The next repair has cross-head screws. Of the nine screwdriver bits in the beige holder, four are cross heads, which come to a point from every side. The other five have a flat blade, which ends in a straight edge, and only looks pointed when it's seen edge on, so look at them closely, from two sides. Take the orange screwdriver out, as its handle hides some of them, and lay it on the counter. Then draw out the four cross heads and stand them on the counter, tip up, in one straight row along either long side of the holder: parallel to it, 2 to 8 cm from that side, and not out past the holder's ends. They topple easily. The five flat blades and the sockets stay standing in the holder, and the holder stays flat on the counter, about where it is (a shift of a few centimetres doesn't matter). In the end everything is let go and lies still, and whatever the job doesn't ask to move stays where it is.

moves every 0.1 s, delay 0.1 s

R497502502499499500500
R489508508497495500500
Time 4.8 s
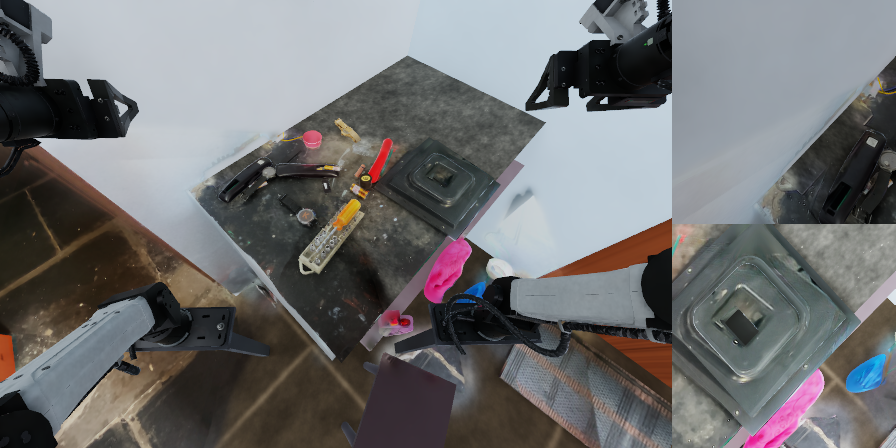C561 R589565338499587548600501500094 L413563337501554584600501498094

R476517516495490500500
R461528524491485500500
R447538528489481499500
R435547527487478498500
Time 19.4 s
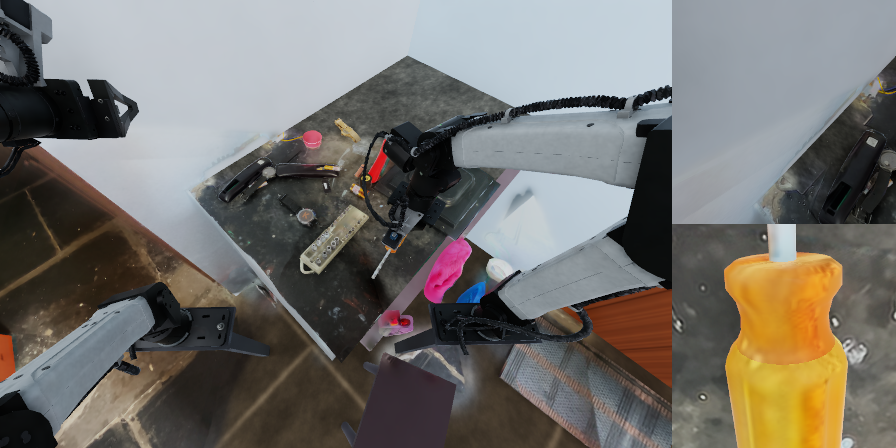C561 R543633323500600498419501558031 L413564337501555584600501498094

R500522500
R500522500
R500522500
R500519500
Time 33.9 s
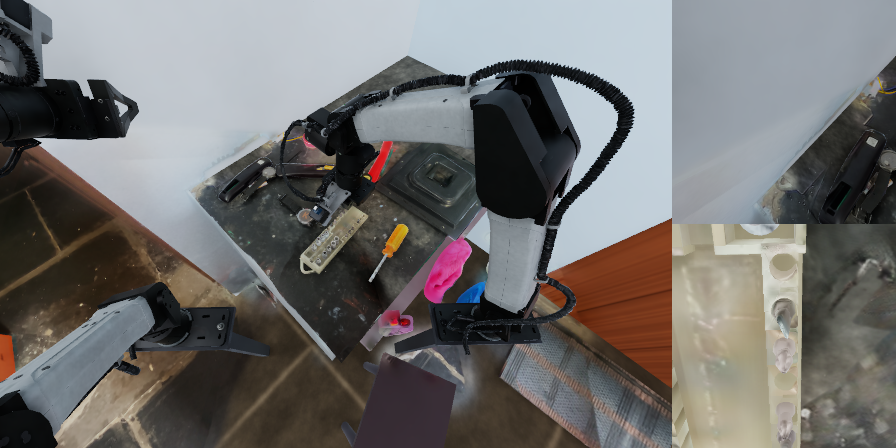C561 R509634337501600498423502563004 L413564337501555584600501498094

hold
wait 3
R500493500500500500508
R500487500
R500474500
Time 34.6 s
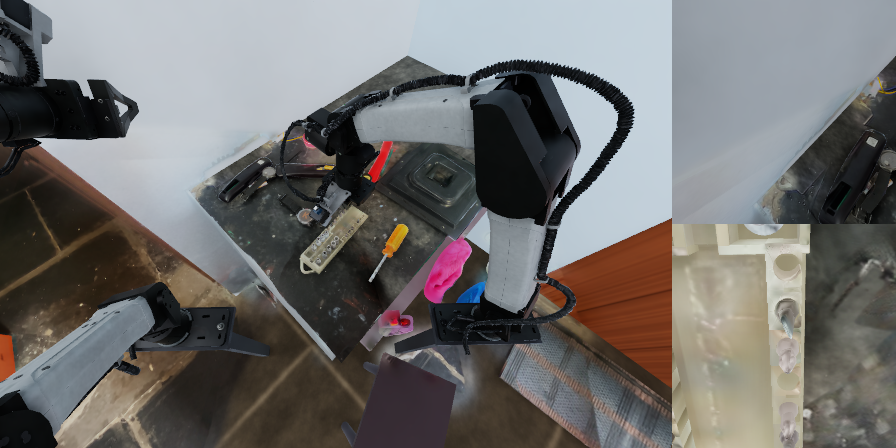C561 R510634336501600498423503563003 L413564337501555584600501498094

R500462500
R507462491
R517468479
R517477478
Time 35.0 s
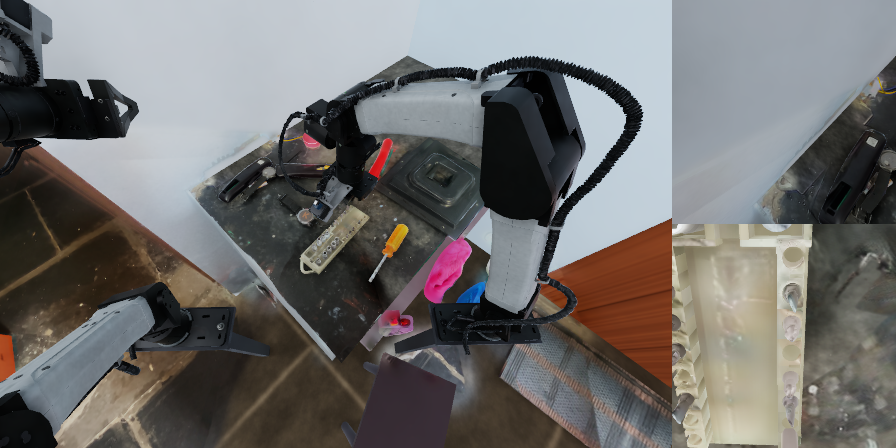C561 R512627334502600497423503563003 L413564337501555584600501498094

R519486476
R515493479
R515497478
R504493489503500503500
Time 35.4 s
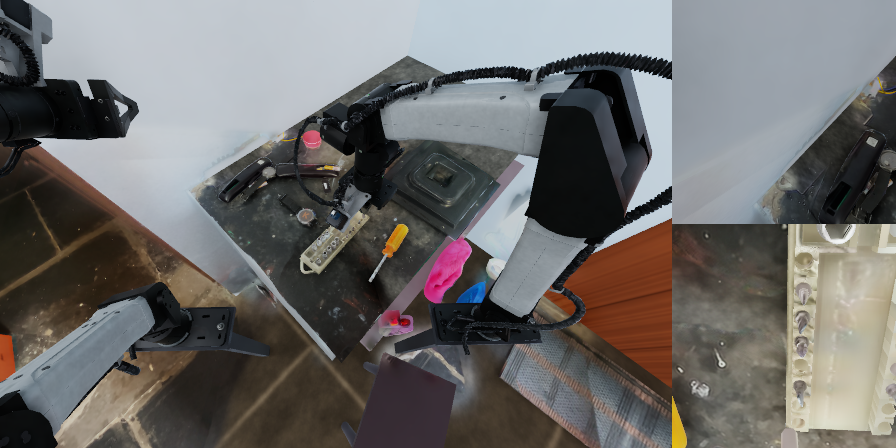C561 R521625325505600494423508563003 L413564337501555584600501498094

R499494494504501505500
R497496495504501505500
R500498493504501504500
R498496495504501505500
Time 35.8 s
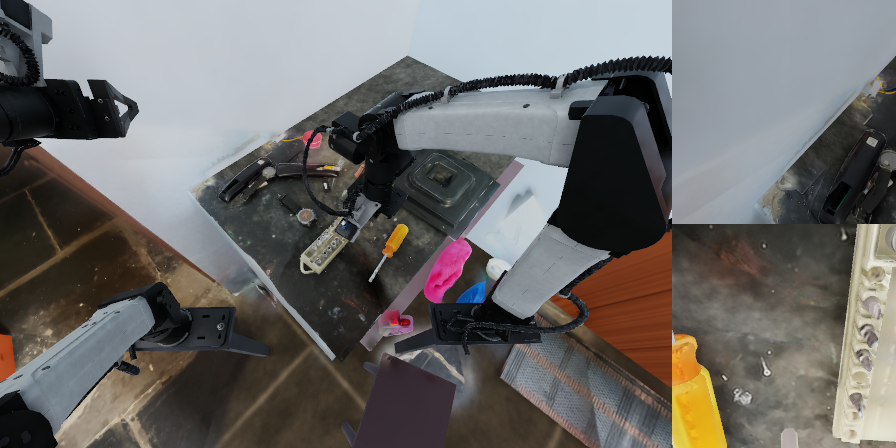C561 R524625321506600494422508562003 L413564337501555584600501498094

R496496497505501505500
R495496498504501505500
R495496498504501505500
R495496498504502505500
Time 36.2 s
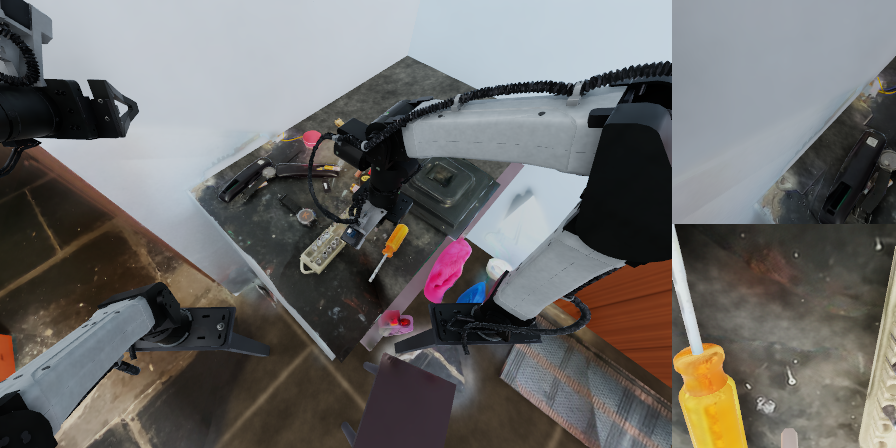C561 R526626319505600494422508562003 L413564337501555584600501498094

R495496499504502505500
R492495501504501505500
R491495503504501504500
R490495504504501504500
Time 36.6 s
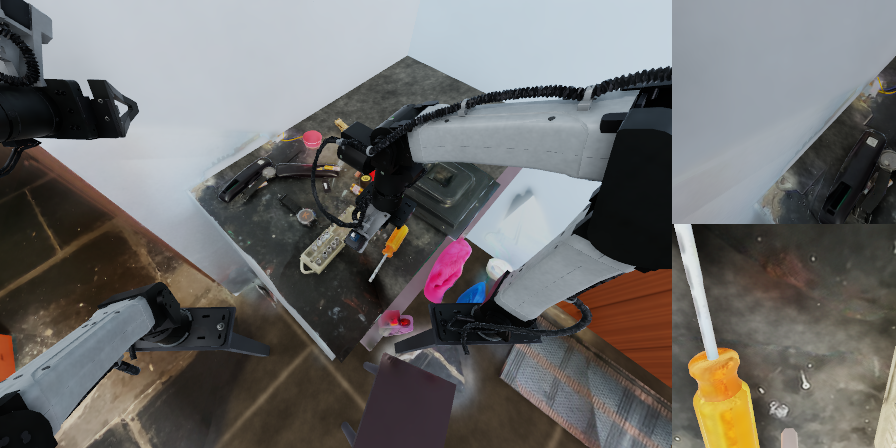C561 R527626317505600495422507562003 L413564337501555584600501498094

R491495504504501504500
R491495504504502504500
R491495504504502504500
R493495504503501504500
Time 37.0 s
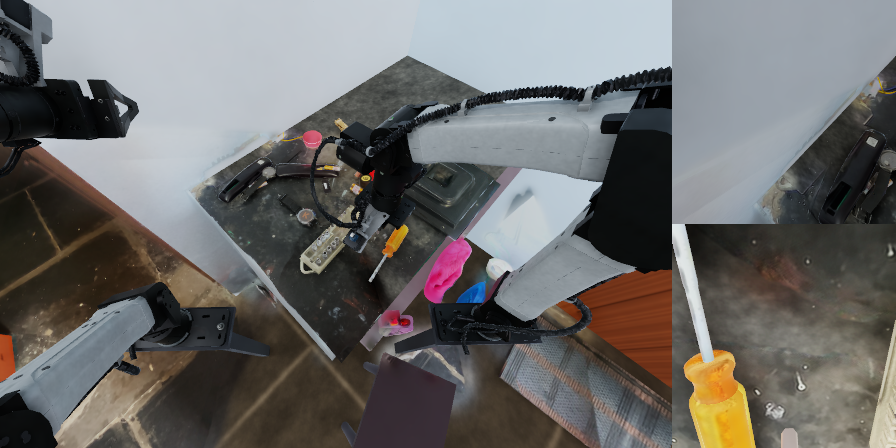C561 R526626318503600496422505563003 L413564337501555584600501498094

R495496503502501503500
R497498502
R498499501
hold
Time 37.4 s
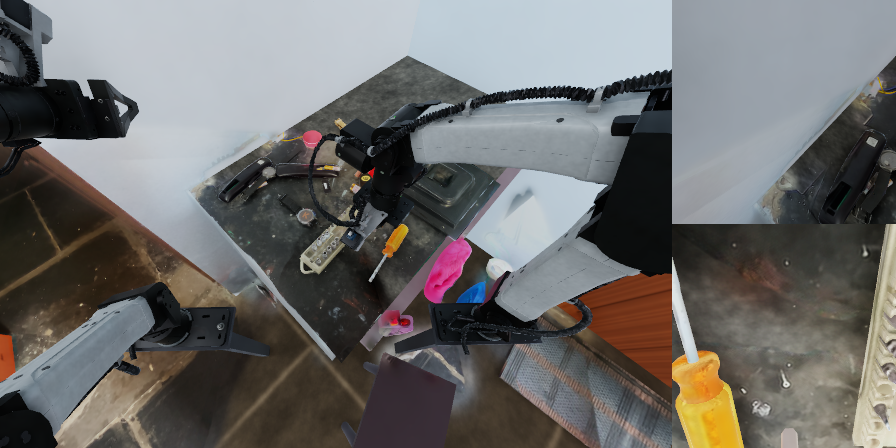C561 R525625318501600498423502564003 L413564337501555584600501498094

hold
hold
R500509499
R500517499
R501523498
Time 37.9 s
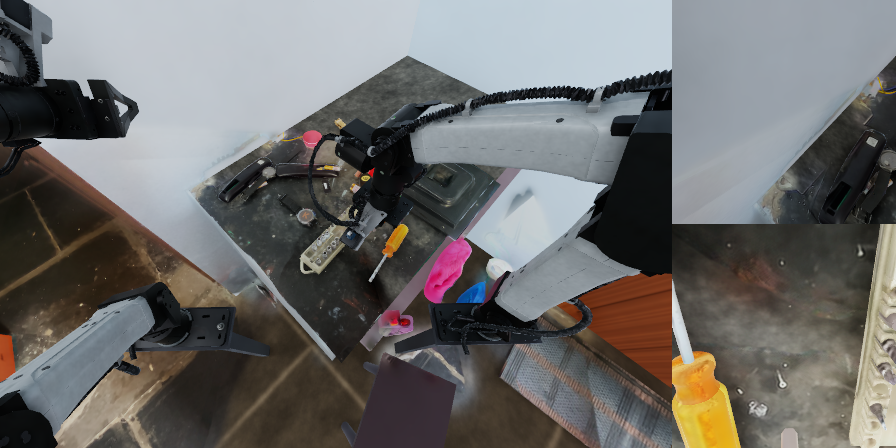C561 R525626318501600498423502564003 L413564337501555584600501498094

R501521498
R499519499
R499518499
R500518498
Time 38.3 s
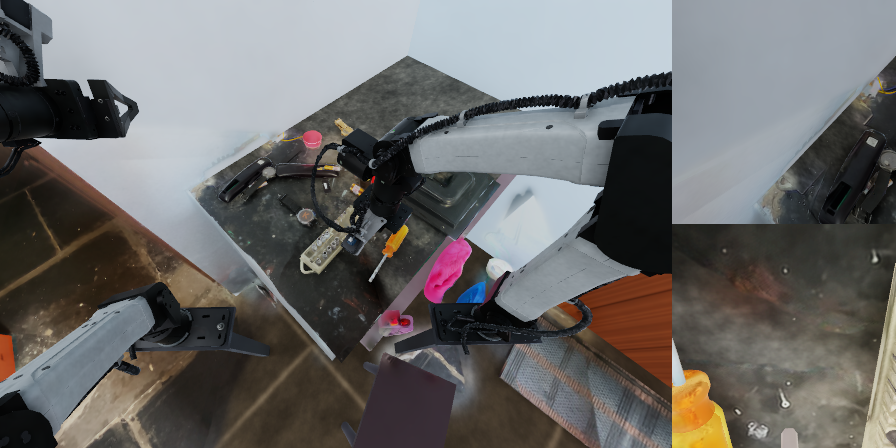C561 R525630318499600500423500564003 L413564337501555584600501498094

R501519498
R501519497498500498500
R501520497497500497500
R502520496497500497500
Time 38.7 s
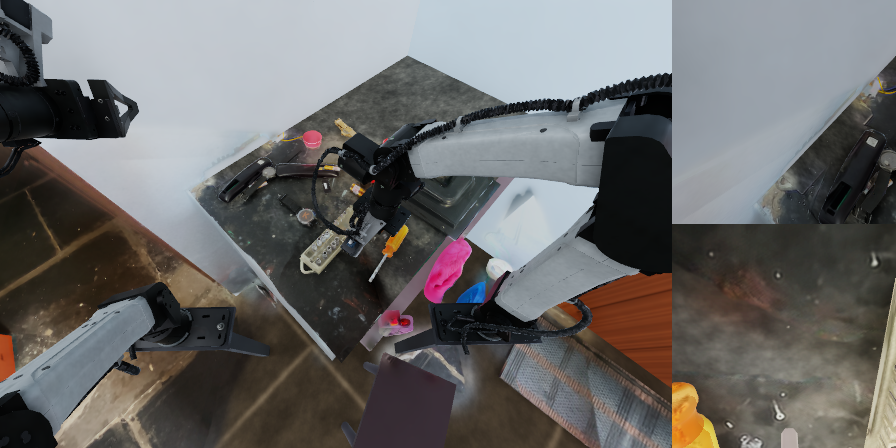C561 R525633318499600500423499564003 L413564337501555584600501498094

R502518496497499497500
R503515496497499497500
R502512496497499497500
R502511496497499497500
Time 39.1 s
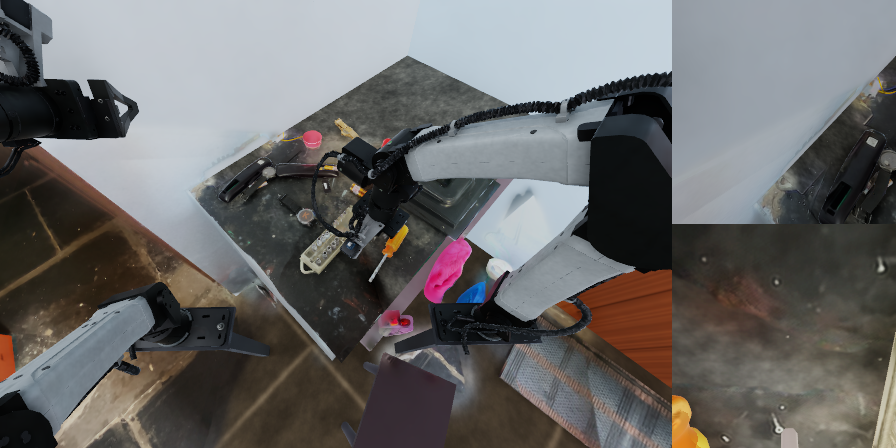C561 R524634318499600500423499564003 L413564337501555584600501498094

R503511496497499497500
R503511496497499497500
R503510496498500497500
R502506497
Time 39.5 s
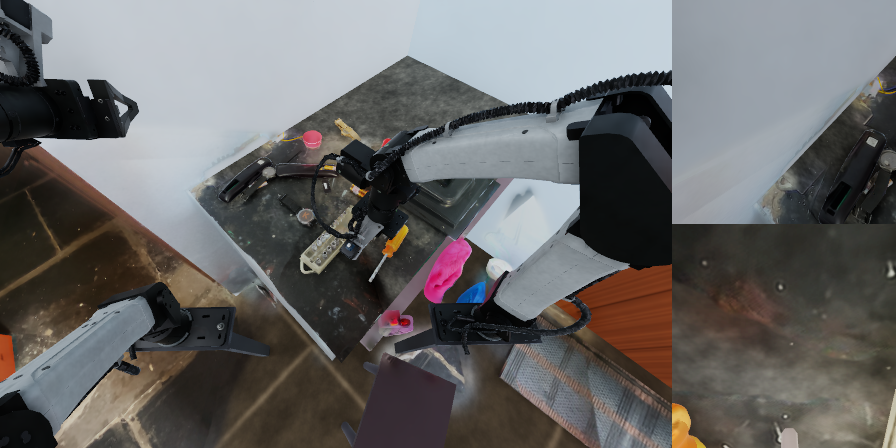C561 R525637318501600499423501564003 L413564337501555584600501498094

R501502498
hold
hold
hold
R501500501500500500520
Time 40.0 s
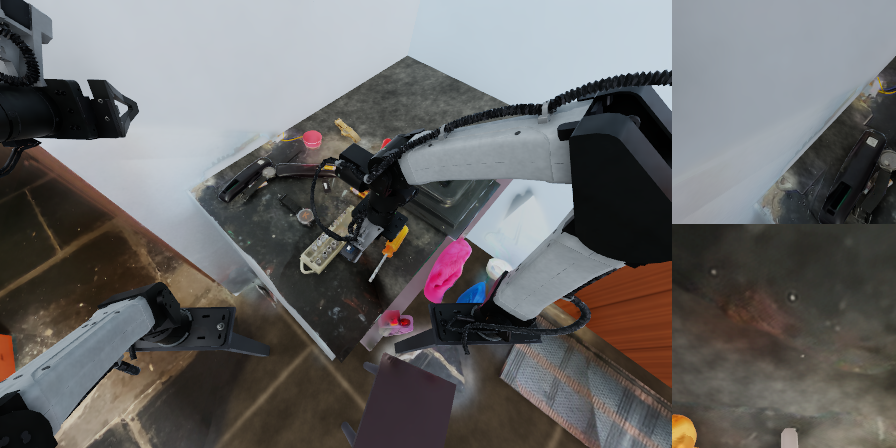C561 R525637317501600498423502563003 L413564337501555584600501498094

R501500501500500500520
R501500500500500500512
hold
hold
